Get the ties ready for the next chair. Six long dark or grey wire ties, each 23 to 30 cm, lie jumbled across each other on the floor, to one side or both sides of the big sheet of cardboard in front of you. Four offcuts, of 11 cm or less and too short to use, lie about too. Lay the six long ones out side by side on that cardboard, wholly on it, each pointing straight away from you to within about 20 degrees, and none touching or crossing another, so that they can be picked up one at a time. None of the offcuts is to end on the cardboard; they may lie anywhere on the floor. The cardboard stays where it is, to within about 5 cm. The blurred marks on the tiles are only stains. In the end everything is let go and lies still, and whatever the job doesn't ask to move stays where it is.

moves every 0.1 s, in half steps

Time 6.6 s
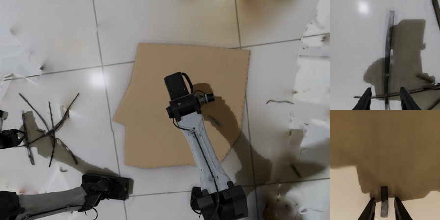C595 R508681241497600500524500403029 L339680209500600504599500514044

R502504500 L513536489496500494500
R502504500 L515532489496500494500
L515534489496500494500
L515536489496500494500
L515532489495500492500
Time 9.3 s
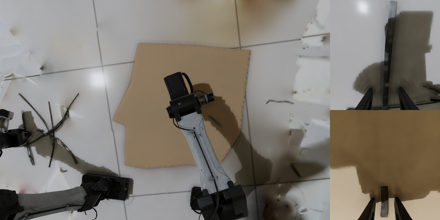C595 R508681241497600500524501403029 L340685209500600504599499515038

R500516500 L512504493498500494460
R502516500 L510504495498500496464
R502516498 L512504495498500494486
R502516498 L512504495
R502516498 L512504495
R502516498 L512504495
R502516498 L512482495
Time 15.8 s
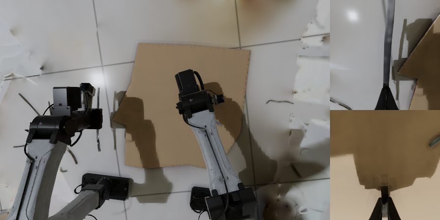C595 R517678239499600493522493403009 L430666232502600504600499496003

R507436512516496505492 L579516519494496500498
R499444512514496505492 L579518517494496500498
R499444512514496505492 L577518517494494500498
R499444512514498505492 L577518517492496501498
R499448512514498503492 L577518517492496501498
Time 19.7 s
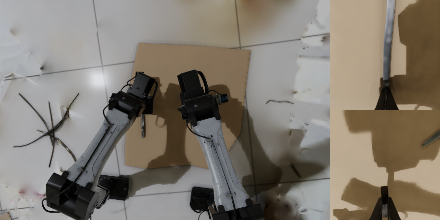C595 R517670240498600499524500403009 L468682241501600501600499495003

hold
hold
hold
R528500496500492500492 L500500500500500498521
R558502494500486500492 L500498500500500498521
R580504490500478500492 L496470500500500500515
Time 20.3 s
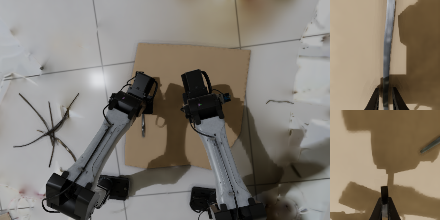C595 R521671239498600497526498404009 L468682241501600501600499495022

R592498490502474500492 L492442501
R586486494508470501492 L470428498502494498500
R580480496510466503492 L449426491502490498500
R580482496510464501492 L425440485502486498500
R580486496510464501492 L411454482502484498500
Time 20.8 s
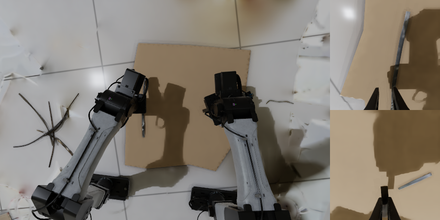C595 R540672238497600495539497408009 L462673242501600501600499501022

R582490496508464501492 L408474476500486500500
R582490496508464501492 L410484474498488500500
R582488496508464499492 L412486478500490500500
R580490494508464499492 L413484482504490498500
R580490494508464499492 L413482482504490498500
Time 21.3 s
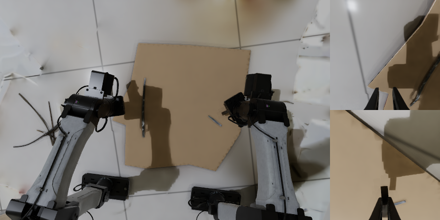C595 R558673236497600495553498415009 L443671239501600499599500514022

R582490494508464499492 L415482486506490498500
R584490494508464499492 L417482488506490500505
R584490498508464499492 L417484486506490500505
R582494502508468499492 L417484486506490500500
R582498504506472498492 L415486484506490500500
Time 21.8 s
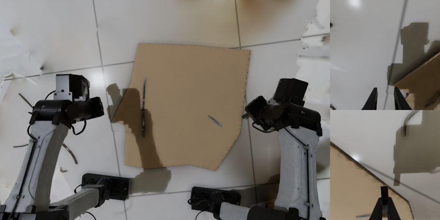C595 R576671235497600498566501425009 L425670237501600499597499526026

R576520501504478500492 L417486484506492500500
R570538497500484500492 L417486484504492500500
R550562499502488500492 L417486484504492500500
R533574508504490500492 L417484484504492500500
R515556511506492498492 L417484486504492500500
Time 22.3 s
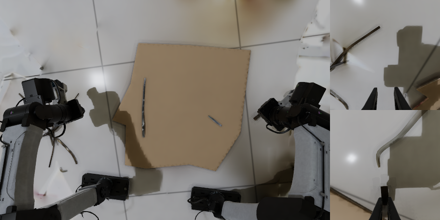C595 R588679233496600497569500428009 L408669234502600500593499536027

R503536510506492500492 L417482490506492502500
R501518510506494500492 L417484492506492502505
R501510508506496500492 L417488490502490500505
R498508504 L417492490500490500500
R498508502 L417496488500490500500
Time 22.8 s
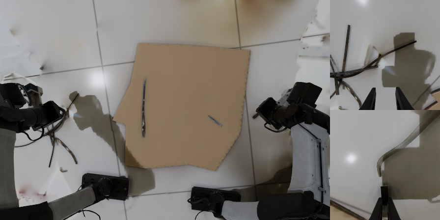C595 R588682234497600498571501430009 L390667233501600502588498547031

R498506502 L419498486500492498500
R498504502 L417496484500492498500
L417496486500490498500
L419498486500490498500
L449498489
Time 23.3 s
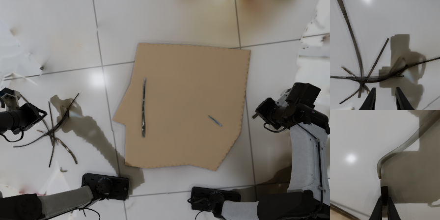C595 R588683234497600499571501430009 L372666230500600503583498556031

L455498491500496498500
L457498491498496498500
L453498491
L463500491500498498500
L471500486500498498500
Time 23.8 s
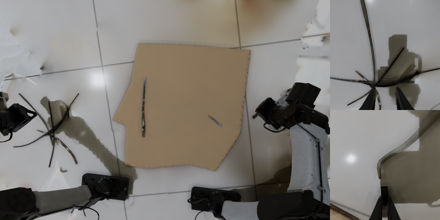C595 R588683234497600499571501430009 L364666229500600503580498559031

L475500490500498498500
L476500494
L476500494500498498500
L479502493
L479500493500498498500
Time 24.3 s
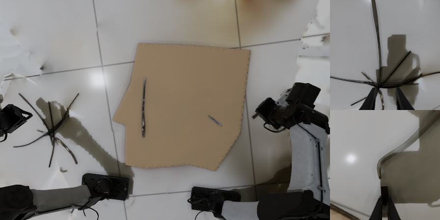C595 R588683234497600499571501430009 L360666229500600502579498561031

L479500493
L481500493
L486502495
L494502494
L496502496
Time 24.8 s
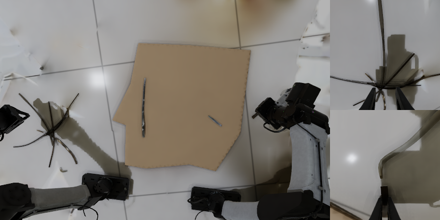C595 R588683234497600499571502430009 L357666228501600502578498562031

L498502496
L496502496
L496502496
L496502496
L498502498
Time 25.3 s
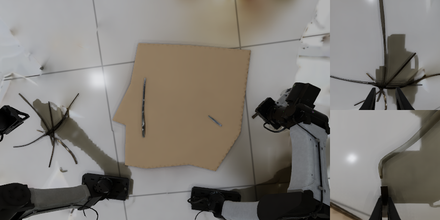C595 R588683234497600499571502430009 L357666228501600502579498562031

hold
hold
hold
R500498500500500500521 L502530502
R500496500500500500521 L502558504
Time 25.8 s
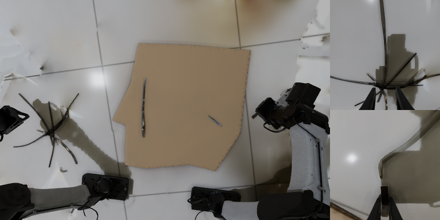C595 R588683234497600499571502430021 L356667228501600502579498561031

R498468500500500500516 L504586504
R496440500 L504598504
R492426501500484498500 L501584508
R488420505504468498500 L497564512504500506500
R476430500504454498500 L495542512504500506500
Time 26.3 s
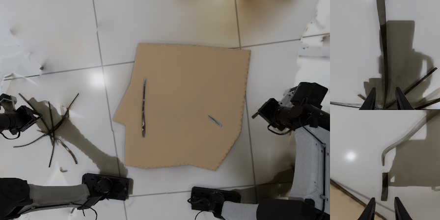C595 R587676234496600498576502435029 L357682227502600501579498561031

R464444497500444498500 L495530510504500506500
R456458495500440498500 L498524506
R451466493500440498500 L502520502
R451474489500440498500 L506516500
R451480487500440498500 L506514500
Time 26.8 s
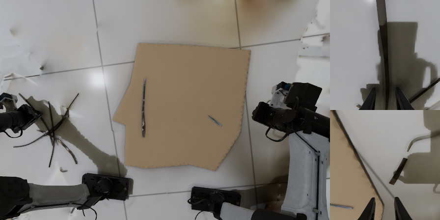C595 R578670233497600498593502464029 L356685228500600503579498561031

R451484489500440498500 L508512497
R451484489500440498500 L508512497
R453484491502440498500 L510510497498498498495
R453484491502440498500 L510510495498498498495
R453484493502440498500 L510510495498500498470
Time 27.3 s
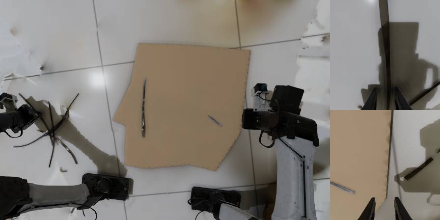C595 R568668231497600496600503499029 L355685228499600502579499561018

R454486495502440498500 L512510497500500496472
R454486495502440498500 L512510497498500496490
R453486493502442498500 L514504497
R453486493504442498500 L512504497
R453486491504442498500 L512504497
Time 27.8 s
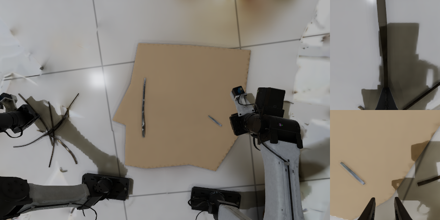C595 R557667230498600495594503534029 L355685228498600503579500561002

R453486493504440498500 L512504497
R454486495504440498500 L512504497
R454486495504440500500 L512504497
R453488493504442500500 L512504497
R453488493502442500500 L512480497
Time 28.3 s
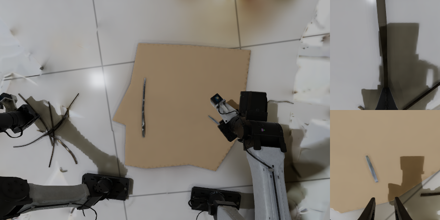C595 R548666228499600496577503564029 L355685228498600503579500561002

R453488493502442498500 L512458497
R468490496502458498500 L514436497
R484492495502474498500 L506414504
R496492496502486500500 L493420511506498506499
R500494496502492500500 L497416512509498507499
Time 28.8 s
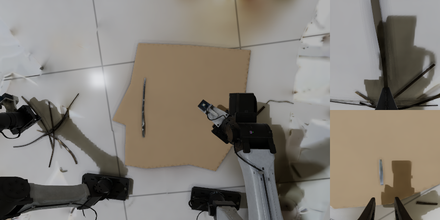C595 R542665227500600496562503578029 L360681226505600497579498561002

R498492498 L505416512511498509499
R498492500 L505412516511498511499
R498494500 L499420518513498511499
L497430516513498511499
L499440514511496511499
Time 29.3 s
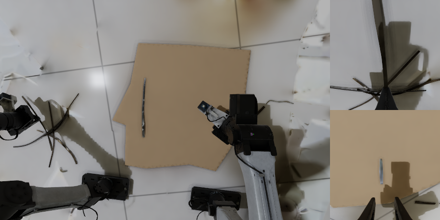C595 R542664227501600497561502579029 L363675227505600497579497561002

L501442514511496511499
L503442514511498511499
L503444512511498511499
L503448508511498509499
L503450508509498509499
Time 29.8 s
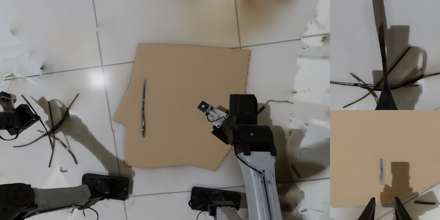C595 R542664227501600498561502580029 L366672228505600498579498561002

L498454506509498509499
L494458506509498509499
L490458507511498509499
L490458505511498509499
L490458507511498509499
L488458507511498509499
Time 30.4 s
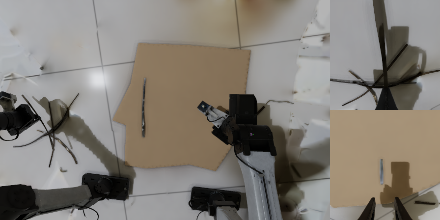C595 R542664227501600497560502580029 L367670228504600499579498561002

L488464507509498509499
L490478505506498506499
L492490505
L494498504
L496498504
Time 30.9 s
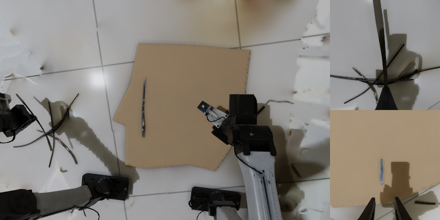C595 R542664227501600497560502580029 L366667228501600502579498561002

L496500504
L496500502
hold
hold
L500504500
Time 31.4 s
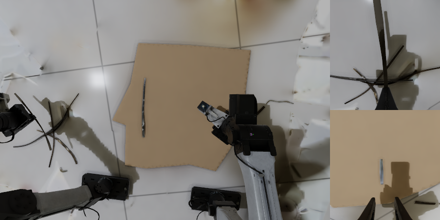C595 R542664227501600497560502580029 L366666229501600503579498561002

L500504500
L500504500
L500504500
L500504500
L500504500
R498526498 L530504502498506500499
R494552496 L558506504498510500499
R490572497500502500500 L582506504498514500499
R488578507 L593498506500516502499
R493566517506504500500 L587488508504514504499
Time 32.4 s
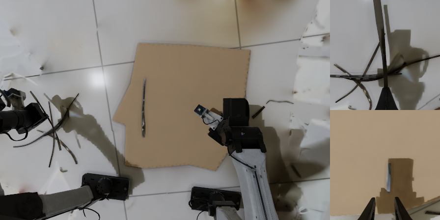C595 R540673223501600495560503580029 L379668230503600500584498554002

R497558520 L583488506506512504499
R501544520 L583492506504510504499
R501536516 L585496506504512502499
R501534512 L587498506504512502499
R501536508 L586498504504512502499
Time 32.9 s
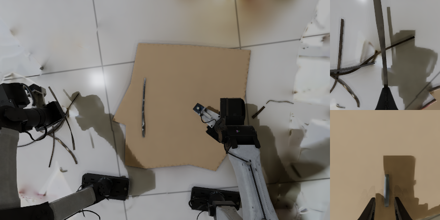C595 R540679225501600498561501580029 L396667232502600500589498545002

R500534506 L584498502504510502499
R502534504 L584498504504510502499
R502526504 L584498502502510502499
R500522504 L584500502502510502499
R502520504 L584500500502510502499
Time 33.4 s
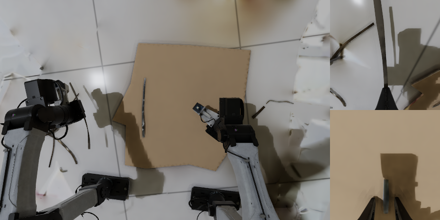C595 R540681225501600499561500580029 L414667234501600501594499534002

R502520502 L584500500502510502499
R502520502 L584498500502510500499
R502520502 L584498500502510500499
R502516500 L582500500502508500499
R502512502 L582500502502508500499
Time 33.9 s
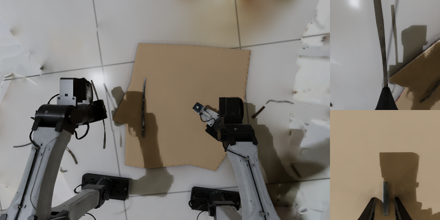C595 R540682225501600499561501579029 L432667235501600500597499524002

R502512502 L582500504502510500499
R500512502 L585500508502510500499
R500512502 L585504510502510500499
R502512502 L585508508500510500499
R502512500 L583510506498510500499
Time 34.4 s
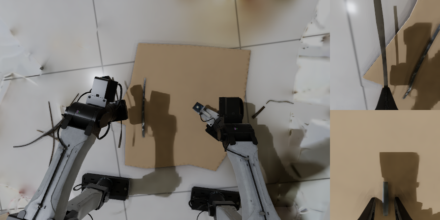C595 R540682225501600498561501579029 L451667236502600503599498514002

R500512502 L583510508498510500499
R502510502 L583510506498510502499
R502512502 L582510502496510502499
R502512500 L582510500496510502499
R502512502 L580510500496510502499
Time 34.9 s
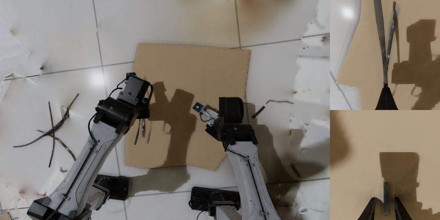C595 R540682225501600498561501579029 L469667239503600504600497504002

R500512502 L578514501494508502499
R502512502 L578518499494504504499
R502510502 L550518497494500504499
R500512502 L538532493494498504499
R500512502 L526540492494498504499
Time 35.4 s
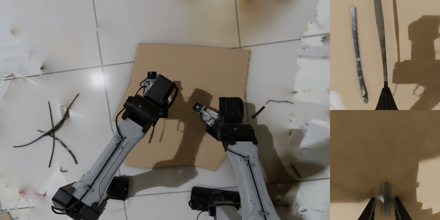C595 R540682225501600498561501579029 L483669240502600503600498500002

R500510502 L528546498496498504499
R502510502 L522538500
R502512502 L518534501
R500512502 L510530503
R502510502 L504534504
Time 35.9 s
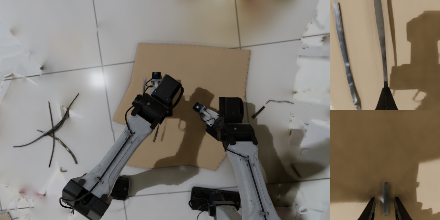C595 R540682225501600498561501579029 L486674240502600503600498500002

R502510502 L502540500
R500512500 L500544494
R500510502 L497546490494500504499
R502512502 L497544490496500504499
R502512502 L497542490
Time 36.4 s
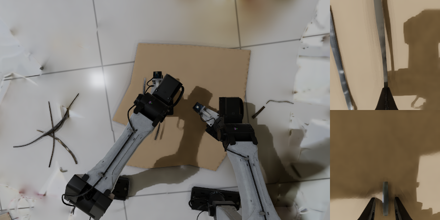C595 R540682225501600498561501579029 L487677241503600503600497501002

R502512502 L497536490
R500510502 L497530490
R500512502 L497526490496500504499
R502512502 L495524488494500504499
R502510502 L495524486494500504499
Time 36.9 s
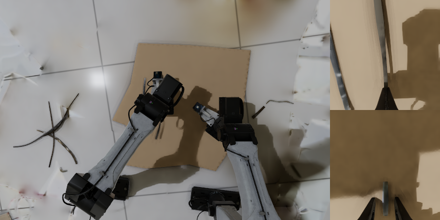C595 R540682225501600498561501579029 L487679241503600504600497501002

R500510502 L495524486494500504499
R502512502 L495522488494500504499
R500512500 L497514492
R500512502 L498504498
R502512502
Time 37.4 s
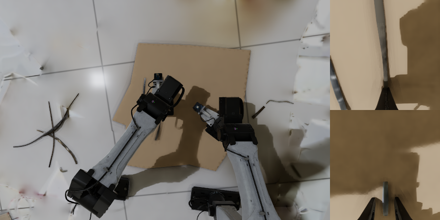C595 R540682225501600498561501579029 L486682239501600501600499501002

R502512502
R500510502
R500510502
R502508502 L500496500500500500521
R502506502 L500496500502500500521
R500506502498500500491 L496468498502500500515
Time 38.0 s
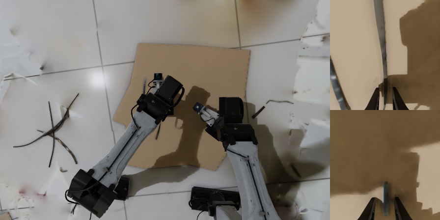C595 R540682225500600498561501579027 L486682239501600501600499501021

R500506500498500500491 L492440499
R502506504498500500488 L472424494502490500500
R502506504500500498492 L456410495504478498500
R502506504500500498483 L435420490508468497500
R504504504500500498486 L417440486506462498500
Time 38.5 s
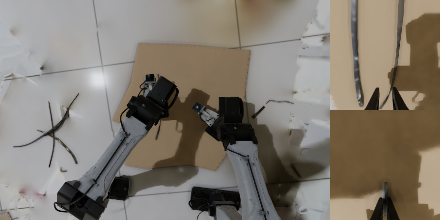C595 R540682225500600497561503579008 L480673237500600500599499511021

R504504504500500498493 L408466476502460500500
R502504504500500498493 L412478480502460500500
R502504504500500498493 L419480484506460498500
R502504504 L421476489508460497500
R502504504 L421474493510460497500
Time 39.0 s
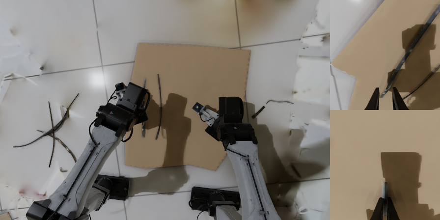C595 R540682225500600497561503579008 L462671231499600497593502536021

R504504504 L421474493510462497500
R502504504 L421478491510462497505
R502504504 L421480487508462497505
R506482504 L421480489510462497500
R508458501 L419480488508462499500
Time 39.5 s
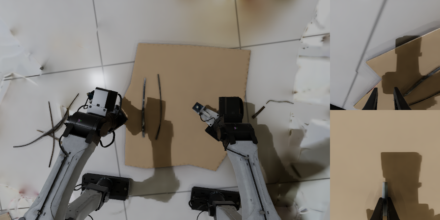C595 R540682225500600497561503579008 L445670227499600498581502559025

R520442497 L421480487508462499500
R527428490 L421482487508462499500
R541426479 L419484484508464499500
R552424474 L417484484506464500500
R539440481 L419482484506464502500
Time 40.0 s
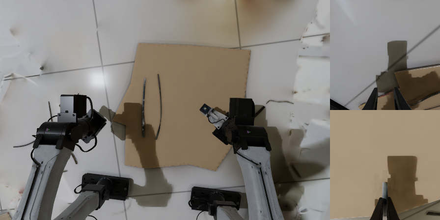C595 R547675223501600495563503578008 L428669223499600499563501578025

R519454489504494500493 L419482484506464502500
R506466496504494500493 L420484479506464502500
R498468500504494502493 L418484478504464502500
R498468502506496502493 L418486478504466502500
R498468502506496502493 L418486478504466502500
